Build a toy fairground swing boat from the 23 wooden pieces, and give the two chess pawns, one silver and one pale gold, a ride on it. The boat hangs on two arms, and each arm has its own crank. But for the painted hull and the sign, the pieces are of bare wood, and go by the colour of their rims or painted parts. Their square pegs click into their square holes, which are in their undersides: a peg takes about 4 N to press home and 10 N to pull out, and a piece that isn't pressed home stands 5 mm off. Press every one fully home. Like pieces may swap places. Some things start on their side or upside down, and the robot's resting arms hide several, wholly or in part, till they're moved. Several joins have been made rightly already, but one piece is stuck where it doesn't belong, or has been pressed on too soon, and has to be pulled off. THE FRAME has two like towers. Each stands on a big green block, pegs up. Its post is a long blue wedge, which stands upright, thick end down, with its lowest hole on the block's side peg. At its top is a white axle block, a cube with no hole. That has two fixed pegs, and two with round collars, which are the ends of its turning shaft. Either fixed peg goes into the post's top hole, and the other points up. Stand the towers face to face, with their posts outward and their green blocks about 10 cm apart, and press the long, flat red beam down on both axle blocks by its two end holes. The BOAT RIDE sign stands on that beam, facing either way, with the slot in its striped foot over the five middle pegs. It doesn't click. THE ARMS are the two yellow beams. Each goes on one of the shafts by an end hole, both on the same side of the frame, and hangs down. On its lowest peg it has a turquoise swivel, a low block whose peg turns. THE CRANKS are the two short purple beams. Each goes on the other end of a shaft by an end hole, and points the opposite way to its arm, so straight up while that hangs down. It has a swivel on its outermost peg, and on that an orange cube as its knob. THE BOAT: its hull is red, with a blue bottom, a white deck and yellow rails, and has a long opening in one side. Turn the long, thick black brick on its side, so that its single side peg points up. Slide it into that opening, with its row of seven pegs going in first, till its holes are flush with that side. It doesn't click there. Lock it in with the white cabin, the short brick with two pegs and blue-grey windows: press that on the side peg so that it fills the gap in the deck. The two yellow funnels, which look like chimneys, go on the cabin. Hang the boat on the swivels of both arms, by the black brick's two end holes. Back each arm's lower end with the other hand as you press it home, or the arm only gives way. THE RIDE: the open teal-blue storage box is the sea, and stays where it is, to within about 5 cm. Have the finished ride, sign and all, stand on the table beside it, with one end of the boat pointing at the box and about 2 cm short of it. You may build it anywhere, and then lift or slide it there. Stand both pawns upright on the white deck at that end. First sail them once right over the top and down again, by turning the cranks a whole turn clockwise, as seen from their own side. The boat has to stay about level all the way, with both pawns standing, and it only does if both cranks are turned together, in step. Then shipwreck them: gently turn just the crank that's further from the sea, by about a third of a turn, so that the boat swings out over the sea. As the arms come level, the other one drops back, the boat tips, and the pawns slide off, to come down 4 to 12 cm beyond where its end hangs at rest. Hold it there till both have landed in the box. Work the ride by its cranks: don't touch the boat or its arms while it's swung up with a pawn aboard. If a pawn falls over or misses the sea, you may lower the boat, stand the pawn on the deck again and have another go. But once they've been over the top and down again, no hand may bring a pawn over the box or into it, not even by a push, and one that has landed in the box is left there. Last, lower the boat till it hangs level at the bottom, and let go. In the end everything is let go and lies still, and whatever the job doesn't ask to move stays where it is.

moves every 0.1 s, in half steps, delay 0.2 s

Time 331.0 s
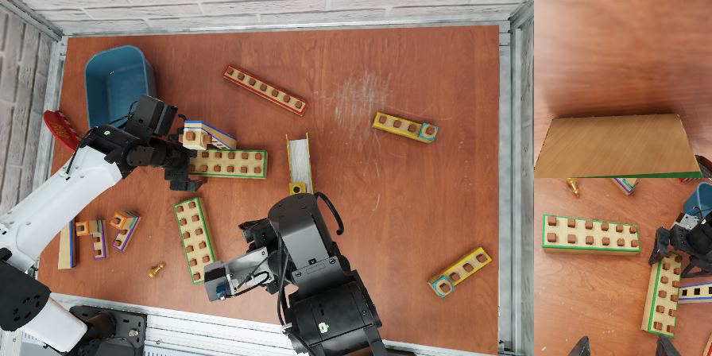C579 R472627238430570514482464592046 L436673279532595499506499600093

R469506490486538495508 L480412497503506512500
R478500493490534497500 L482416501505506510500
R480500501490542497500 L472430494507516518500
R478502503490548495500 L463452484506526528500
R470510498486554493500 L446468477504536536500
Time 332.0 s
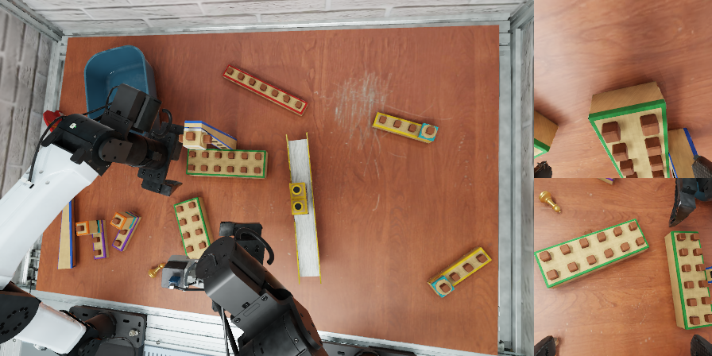C579 R460632233442578524514481597093 L429659277518598498527497596093

R471528510484564493500 L392474471494550536500
R465516512488564497500 L386480465490550539500
R461508513490562499500 L381490458484552537500
R462510508490560497500 L381494454482552537500
R479504509494548498500 L407492464486540529500
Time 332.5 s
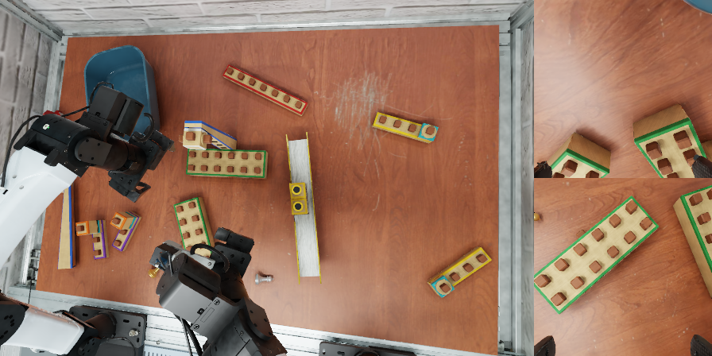C579 R454641230457586528543492590093 L416655274502600496553503585093

R480508507494546496500 L407490464484538527500
R480512505492548497500 L406488466484540527500
R478508505494540496500 L414490465484534525500
R478514501494540494500 L405492462482536525500
R480516501494542494500 L401492462480538525500
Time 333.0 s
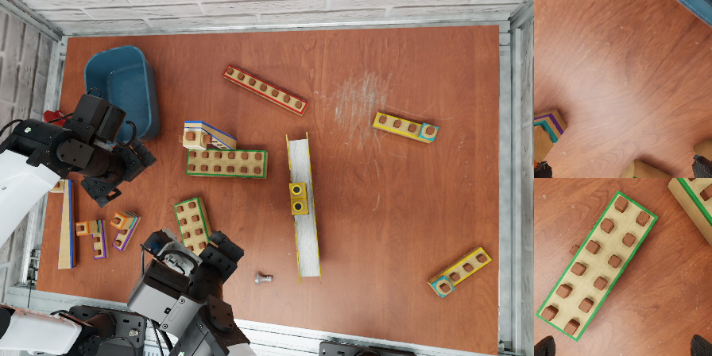C579 R448646229467589531565498576093 L401656268488599490571516568093

R480512501496538494500 L411492464479534523500
R478516499494540494500 L405492464477534523500
R480520499492542493500 L401494462475538522500
R480516501494540494500 L407494462477536520500
R482518499496536494500 L401494462475536520500
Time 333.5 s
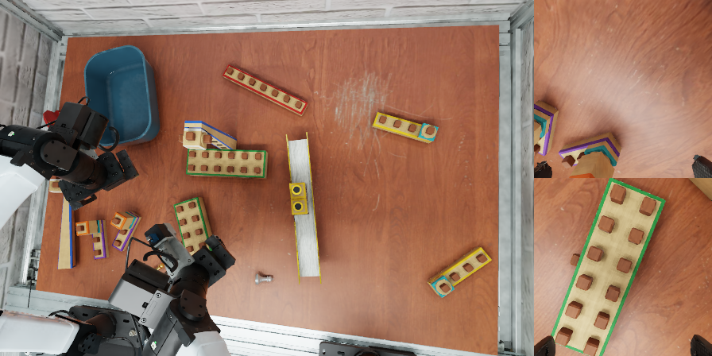C579 R443652228476593529579501562093 L388657264478596484580528553093

R488516497495534492500 L400494464475536520500
R488512501498530494500 L406496468475534518500
R486512501500528494500 L402498470475534518500
R490512501499524492500 L408498474477534516500
R492508501501520492500 L422496477481528515500
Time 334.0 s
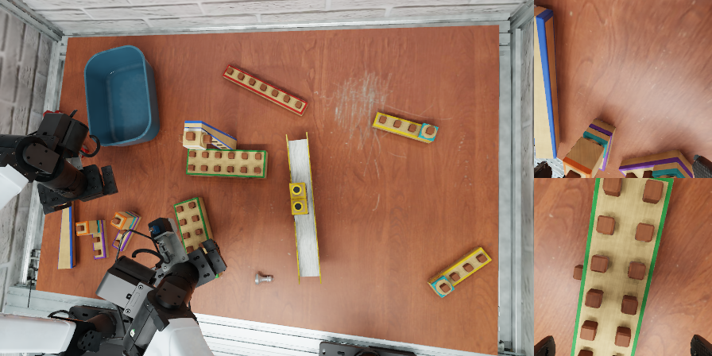C579 R438658226484595525590503544093 L371659257468591475587539531093

R494504502502516494500 L431496480483526513500
R500502502504514494500 L439494486487522513500
R498502504504512494500 L443494486487520513500
R498500504506510494500 L455490487489514511500
R498500504506508494500 L459490489491512511500
